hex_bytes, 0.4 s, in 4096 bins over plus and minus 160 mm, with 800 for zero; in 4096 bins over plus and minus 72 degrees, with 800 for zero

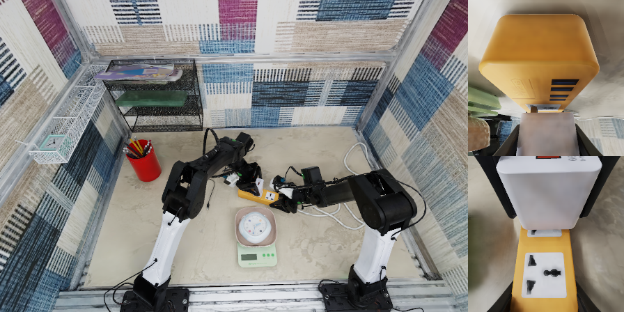R 149 859 487, -76 60 23, 32 4 95, 50. L 86 812 513, 56 80 -20, 31 2 95, 50. Camera 875, -1 77 64, 100 1 0

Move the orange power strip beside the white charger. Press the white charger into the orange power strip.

7FC8018028048007EFA1780D8087E77FE7FF805A0F
